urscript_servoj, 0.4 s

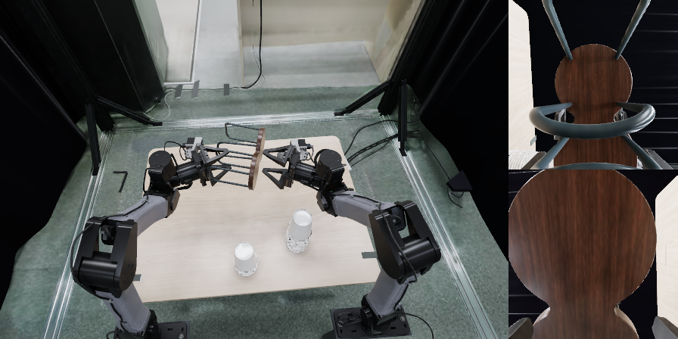R joints 17 102 55 47 -48 90, 415 -51 248, 43 90 1, -2 1 -100, 91. L joints -12 105 61 46 59 -92, 427 72 257, 32 -95 0, 1 0 100, 72. Camera -86 9 954, 56 -2 -83, -7 -100 -2
servoj([0.2922, 1.7782, 0.9538, 0.8262, -0.8415, 1.5711]) # right
rq_move(3) # right
servoj([-0.2111, 1.8379, 1.0649, 0.7993, 1.0314, -1.6020]) # left
rq_move(56) # left

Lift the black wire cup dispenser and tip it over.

servoj([0.3292, 1.8322, 1.0448, 0.8159, -0.8092, 1.5984]) # right
rq_move(0) # right
servoj([-0.2134, 1.8346, 1.0649, 0.8006, 1.0345, -1.6042]) # left
rq_move(170) # left
